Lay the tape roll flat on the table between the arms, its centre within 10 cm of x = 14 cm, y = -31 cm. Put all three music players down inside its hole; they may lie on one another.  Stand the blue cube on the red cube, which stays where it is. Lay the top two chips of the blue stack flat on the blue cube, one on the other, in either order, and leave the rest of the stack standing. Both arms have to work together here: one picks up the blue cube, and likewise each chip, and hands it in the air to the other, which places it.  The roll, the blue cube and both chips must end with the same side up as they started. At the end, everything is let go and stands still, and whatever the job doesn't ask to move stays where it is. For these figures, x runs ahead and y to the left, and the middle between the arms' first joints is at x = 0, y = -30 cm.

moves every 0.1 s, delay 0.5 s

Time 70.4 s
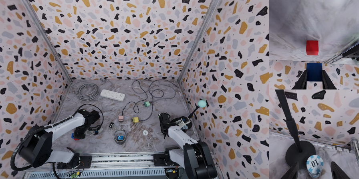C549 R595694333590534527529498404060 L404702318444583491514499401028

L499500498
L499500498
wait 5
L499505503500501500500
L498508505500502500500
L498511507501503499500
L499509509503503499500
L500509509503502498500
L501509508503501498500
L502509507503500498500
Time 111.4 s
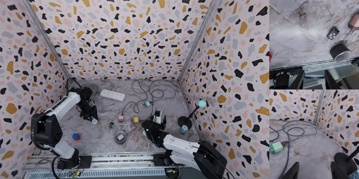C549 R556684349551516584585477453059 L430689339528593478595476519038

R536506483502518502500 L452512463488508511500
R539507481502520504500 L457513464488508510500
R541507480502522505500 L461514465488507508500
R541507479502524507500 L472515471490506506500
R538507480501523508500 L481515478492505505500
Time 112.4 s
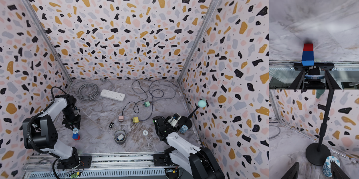C549 R586690340584523549552493415059 L401698326509594466599495513038

R512509489499509505500 L495503483493501502500
R509509491498507504500 L495503483493501502500
R507506493498505502500 L495502483492501502500
R505505495498503500500 L495502482492501502500
R503506497 L495502482492501502500
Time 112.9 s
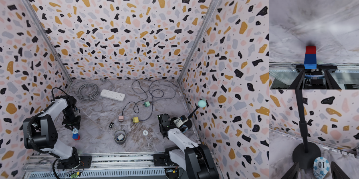C549 R593693336589530534536498407059 L400699327508594467599496511038

R503507498 L495502483492501502500
R504509497 L495502483492501502500
R504507495 L495502482492501502500
R503505494497500498500 L495501483493501502500
R502503494496500498500 L495501483493501502500
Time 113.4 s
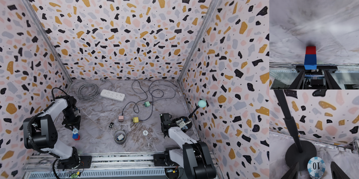C549 R596696335590535527529499404059 L400700327508594467599496511038

R502503493496500498500 L495501483493501502500
R502503492495500498500 L495501483493501502500
R502503492495500498500 L495501483493501502500
R502503492495500498500 L495501484493501502500
R502503492495500498500 L496499487495501501500
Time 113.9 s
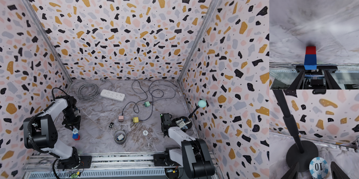C549 R597698336589535528529502404059 L400700327508594467599496511038

R502503492495500498500 L498498491496501500500
R502502493496500498500 L499498494
R502500495497500498500 L500498495
R501499497 L500499495
R501498498 L500499495
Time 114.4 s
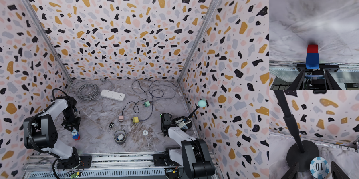C549 R597698336589535528529502404059 L399701324506593464599498511038

R501498498 L500499495
R501498498 L500499495
R501498498 L500499495
R501499498 L500499495
R501499498 L500499496
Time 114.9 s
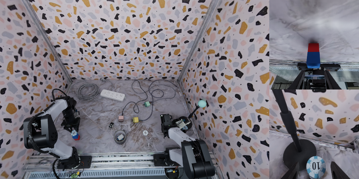C549 R597699335589536527530498405059 L399700323506593463599498510038

R501499498 L500499497
R501499498 L500499498
R501499498
R501499499
R501498499
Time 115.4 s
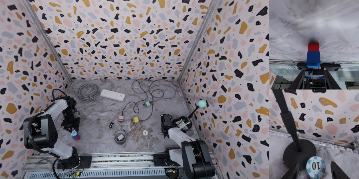C549 R597699334589535527530498405059 L399700323506592462599498510038

R501498499 L499503498
R501498499 L499506497
R501498499 L499508496
L499508500
L499508504503500501500
L499508505504500501500
L499507505503500501500
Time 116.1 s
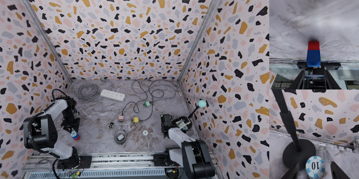C549 R597699334589536527530497405059 L399701321506591460599498510038

L499506506503500501500
L499504507503500501500
L499504506503500501500
L499503505
L499503505
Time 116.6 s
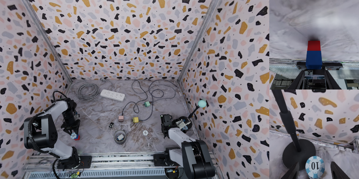C549 R597699334590535527530497405059 L399703319506591458599498510038

L500503505
L500503505
L500503505
L500503504
L500503504
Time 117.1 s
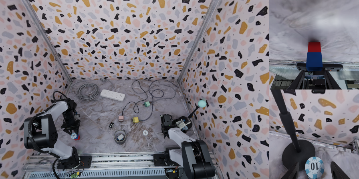C549 R597698334590535527529497404059 L399703320506591459599498510038

L500502504
L500501504
L500501504
L500501504
L500501503
L500501503
L500501504
L500501504
L500501503
L500501504
L500501505
L500501505
L500501505
L500501506
L500501505
L500501505
L500500505
L500500505
L500500505
L500500505
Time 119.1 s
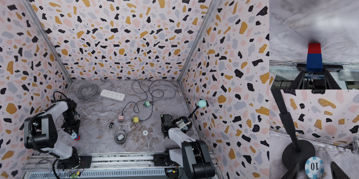C549 R597698334590535527529497404059 L399704320506591460599498510038

L500500505
L499500504
L499500504
L499499503
L500499503
L500499502
L500499502
L500499502
L500499502
L500499502
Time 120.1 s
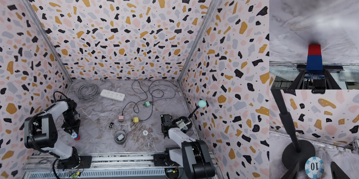C549 R597698334590535527529497404059 L399704321505592460599498510038

L499499502
L500499502
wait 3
R501505500 L500500500
R502509500
R502512500 L500500499500500500528
R501514499 L500500499500500500528
R500512500 L500500499500500500518
R500510500
R500508499
R500508498
R500507498
R500507497
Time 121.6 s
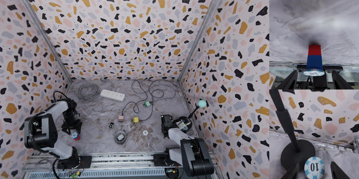C549 R598700334590534526529498404059 L399704321505592461599498510065

R500507497 L500492505
R499507497 L499484511
R499507497 L509477519503502500500
R499507497 L519475521505505499500
R499507497 L521482512503505499500
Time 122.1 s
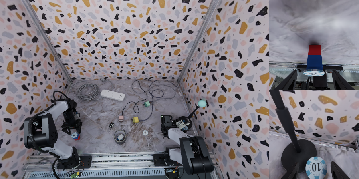C549 R598701335590534527529500404059 L399704321505592461599498510065

R499507497 L528490509506506498500
R500506497 L535496509508506497500
R500505498 L537498511511507497500
R499504498 L540501513513507496495
R499504499 L541505513513506496495
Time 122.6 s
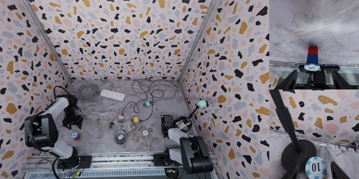C549 R598701335590534527529499404059 L401698329502594467600500505065

R499504499 L543507514513506496491
R499504498 L546507515514506495491
R499504498 L546507515515505495493
R499504498 L546506515515505494500
R499504498 L547505515516506494500
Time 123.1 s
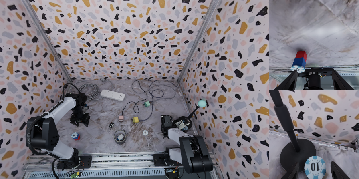C549 R598702334590534526529498404059 L415697333499597478600499491061

R500504498 L548505515516506493500
R500504498 L545504514516506494500
R500504498 L545504515516506494500
R499503499 L542504515516506494500
R499503499 L538505514515505495500
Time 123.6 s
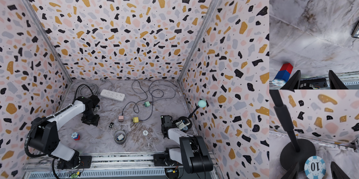C549 R598702334590534526529498404059 L432700337500600492598498478053

R499503500 L530505513513503496500
R499503499 L524505512511502496500
R500503499 L520507511510502497500
R499503499 L518508510508502498500
R499503499 L516507509507502498500
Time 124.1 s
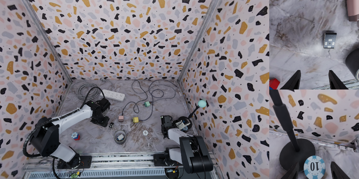C549 R598702334590534526529498404059 L449702339506600507594497466053

R499503499 L514506509506501499500
R500503499 L510508507505500499500
R500503499 L507510506504500499500
R499503499 L505512505503500499500
R499503499 L505511505503500499500
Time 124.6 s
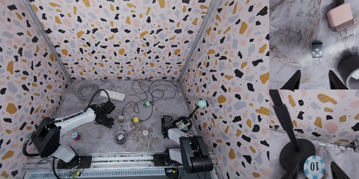C549 R598702334590534526529498404059 L456704340509598516593498462053

R499503500 L505508505503500499500
R500503499 L505505505503500499500
R500503499 L505503504
R499503500 L504503504
R499503500 L504503503
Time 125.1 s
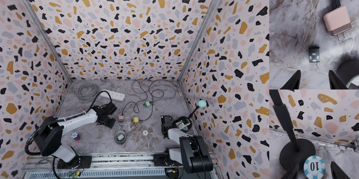C549 R598702334590534526529498404059 L457706341509598518592498462053

R499503500 L504503503
R499503499 L503503503
R499503499 L503503503
R500503499 L503503504
R500503499 L503503503
R499503499 L503503503
R499503500 L504503504
R499503500 L503503503
R500503499 L503511507502499499500
R499503499 L502517510502498499500
R499502500 L502517510
R499502500 L503517509
R500503499 L503514510503498498500
R500503499 L502514509503498498500
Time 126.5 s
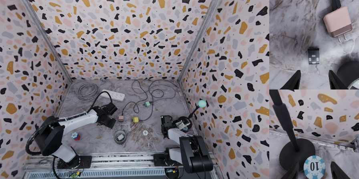C549 R598702334590534526529498404059 L458707341509598519592499462053

R499503500 L501513508502498499500
R499502500 L501511508503498499500
R499502500 L501511508503498499500
R499503499 L501510507503499499500
R499503499 L501510506
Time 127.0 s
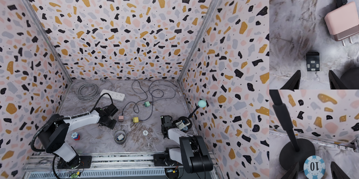C549 R598702334590534526529498404059 L458712342509598518593499462053

R500502499 L501509506
R500502499 L501507506
R499502499 L501505506
R499503500 L500504506
R499502500 L500504505
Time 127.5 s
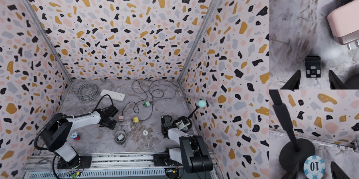C549 R598702334590534526529498404059 L458716343509598519593499463053

R500502499 L500504505
R500503499 L500504505
R499503500 L500504505
R499502500 L499504505
R499502500 L500503505
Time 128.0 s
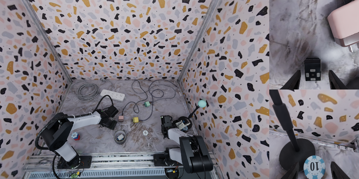C549 R598702334590534526529498404059 L459717343509598519593499463053

R500502499 L499503504
R499502500 L499502503
R499503500 L499502503
R499502500 L499502503
R500502499 L499502503
R499502500 L499502503
R499502500 L500502503
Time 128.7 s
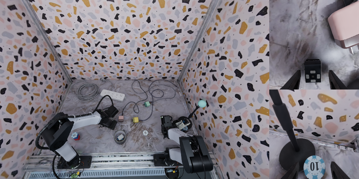C549 R598702334590534526529498404059 L459717343509598520593499463053

R499502500 L500501502
R500502499
R500502499
R499502500
R499502500
R499502500
R499502500
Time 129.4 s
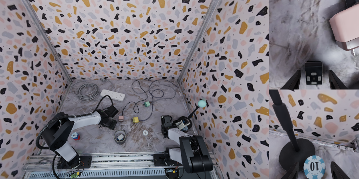C549 R598702334590534526529498404059 L459718344509597521593499464053

R499502500
R500502499
R500502499
R499502500
R499502500
R499502500
R500502499
R499502500
R499502500
R499502500
R500502499
R499502499
R499502500
R499503500
R500504499
R499504499
R499504500
R499503500
R500503499
R499503500
R499503500
R499503500
R500502500
R499502500
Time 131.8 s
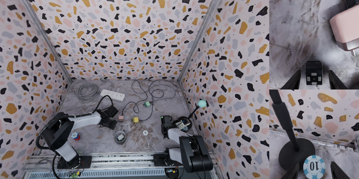C549 R598703334590534526529497404059 L458718344509597521593499464053

R499502500
R499502500
R500502500
R500502500
R499502500
R499502500
R499503500
R499503500
R499502500
R499502500
R500503499
R500502500
R499502500
R499502500
R499502500
R499502499
R499502500
R499502500
R500502499
R500503499
R499503499
R499503500
R499503500
R500503499
R499503500
R499503500
R499503500
R499503499
R499503499
R499503499
R500503499
R500503499
R500502500
R499502500
R499502500
R499501500
R500500500
R500500500500500500495 L500500500500500500495
R500500500500500500495 L500500500500500500495
R500500500500500500491 L500500500500500500491
R500500500500500500491 L500500500500500500491
R500500500500500500491 L500500500500500500491
R500500500500500500491 L500500500500500500491
R500500500500500500491 L500500500500500500491
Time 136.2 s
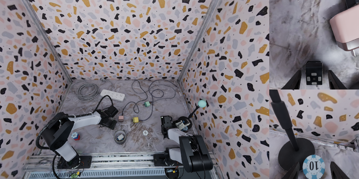C549 R598703334590534526529497404057 L458718344509597521593499464050

R500500500500500500491 L500500500500500500491
R500500500500500500491 L500500500500500500491
R500500500500500500491 L500500500500500500491
R500500500500500500495 L500500500500500500491
R500500500500500500495 L500500500500500500495
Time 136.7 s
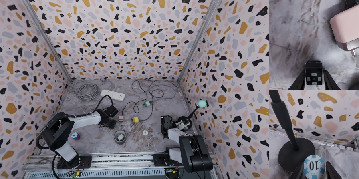C549 R598703334590534526529497404041 L458718344509597521593499464034

R500500500500500500495 L500500500500500500495
R500500500500500500506 L500500500500500500495
L500500500500500500506
hold
hold
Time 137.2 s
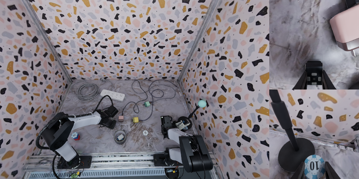C549 R598703334590534526529497404038 L458718344509597521593499464027

R497490501 L500491500
R495481501500498500500 L500482500
R486468509500491499500 L503465497500501500500
R478461515499485498500 L507449495502502498500
R475466516495481498500 L515443488504504497500
R476473514492481497500 L519447479503506497500
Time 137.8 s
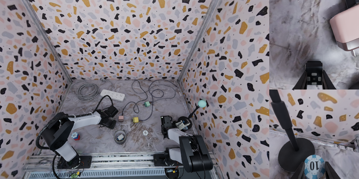C549 R598703334590534526529497404038 L458718344509597521593499464027

R480482511491483498500 L518460475501506498500
R478487513491482499500 L519471471499506500500
R476488515491481501500 L522476469499505499500
R476489515493482501500 L525478470500505499500
R474489516494481502500 L526481469500505498500
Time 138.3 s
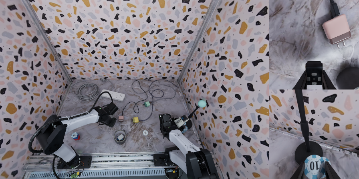C549 R592691338586532539542500409038 L461706343511597522592499461027

R472491517494480503500 L525484468501505498500
R473492516494481503500 L522487471501505498500
R468492517494479503500 L518496477500503499500
R463492518494476504500 L516503484500501499500
R457490519494474504500 L512507491
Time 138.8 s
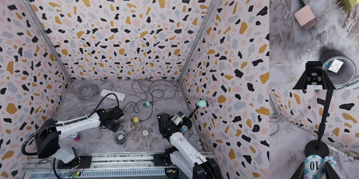C549 R584687342576536554561491421038 L470699330512597519587499450027

R455487518495473504500 L510510494
R452484516495472503500 L506506498
R452482513495471502500 L504503499
R452480510495471502500 L505499499
R453480508495471502500 L504499499
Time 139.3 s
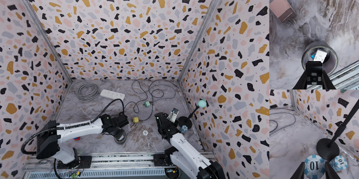C549 R575686346562542566576486437038 L476699321513598517583499444027

R454481506495471502500 L503499498
R454483505495471502500 L503499498
R465486504497478502500 L503499498
R466487504497479502500 L503499498
R468488504498480503500 L503499498
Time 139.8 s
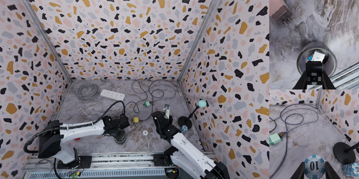C549 R559681350538548579593484465038 L477702321513598517583499445027

R467488504498480503500 L503498498
R473489504499484503500 L502499498
R475490504500485503500 L502499499
R476491504500486504500
R477490504501487504500
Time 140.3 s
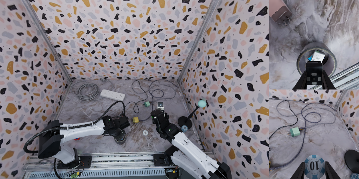C549 R547678351515555582598483493038 L477702321513598517583499445027

R481489505502490505500
R484490506503492505500
R487491506504494505500
R488494506504495504500
R490497505504496504500
